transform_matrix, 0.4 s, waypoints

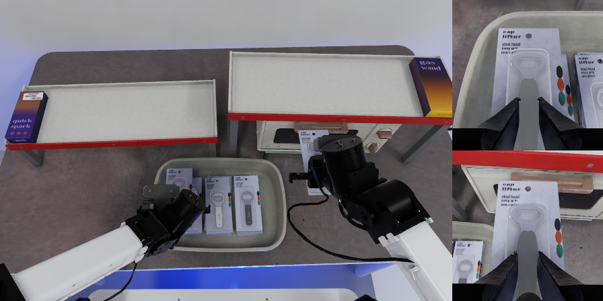R 307 -218 251, 67 1 -74, 2 -100 0, 18. L 289 115 89, 66 2 -75, 2 -100 -1, 18. Camera 1 -6 873, 48 -1 -88, -1 -100 0
right matrix: 0.739 0.019 0.674 0.307 0.012 -1.000 0.014 -0.218 0.674 -0.003 -0.739 0.251; gripper: 0.018
left matrix: 0.751 0.023 0.660 0.289 0.013 -1.000 0.021 0.115 0.660 -0.007 -0.751 0.089; gripper: 0.018

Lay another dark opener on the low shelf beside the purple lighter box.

right matrix: 0.740 -0.008 0.673 0.358 -0.011 -1.000 0.000 -0.307 0.673 -0.007 -0.740 0.290; gripper: 0.000
left matrix: 0.748 0.013 0.664 0.320 0.008 -1.000 0.011 0.248 0.664 -0.003 -0.748 0.172; gripper: 0.000
